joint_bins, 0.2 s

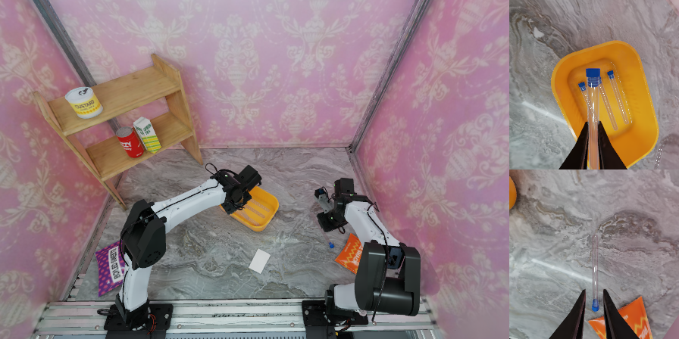R joints -7 80 50 -46 -7 -28, 277 -325 69, 25 9 -97, 35 -94 1, 23. L joints -46 118 101 -57 -18 -80, 355 8 104, 41 3 -91, 54 -82 21, 12. Camera -115 -55 870, 64 -1 -77, -2 -100 0

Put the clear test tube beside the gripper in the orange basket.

128 128 128 128 128 128 62 124 167 179 101 130 99 0
